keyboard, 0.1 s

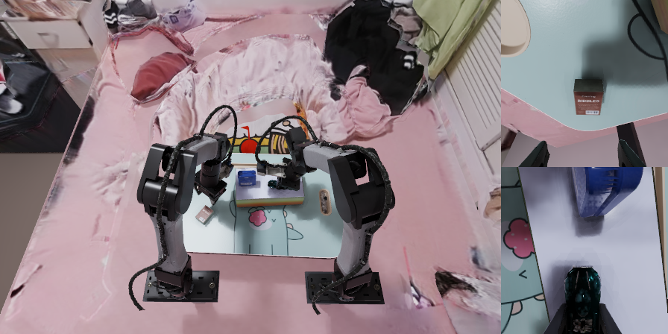R 81 894 441, -37 93 5, 13 0 99, 28. L -165 895 393, -21 95 -22, 80 4 -60, 60. Camera 995, -2 87 49, 100 2 0

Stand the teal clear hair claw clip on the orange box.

R> a2 w4 q1 x6 L> f3 s1 x1
